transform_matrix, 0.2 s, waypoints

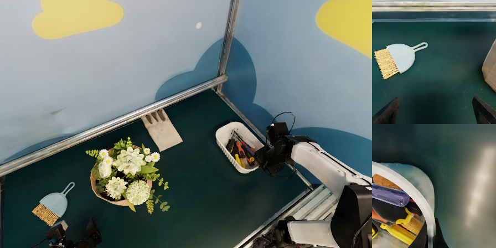R 241 -419 56, 14 0 -99, -99 0 -14, 6. L 381 295 74, 90 -6 -43, -5 -100 3, 92. Camera 155 2 762, 50 -29 -82, -50 -87 1
right matrix: -0.003 -0.990 0.139 0.241 -1.000 0.004 0.003 -0.419 -0.003 -0.139 -0.990 0.056; gripper: 0.006
left matrix: 0.431 -0.052 0.901 0.381 0.002 -0.998 -0.059 0.295 0.902 0.027 -0.430 0.074; gripper: 0.092

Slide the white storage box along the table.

right matrix: -0.004 -0.991 0.135 0.241 -1.000 0.005 0.008 -0.419 -0.009 -0.135 -0.991 0.058; gripper: 0.028
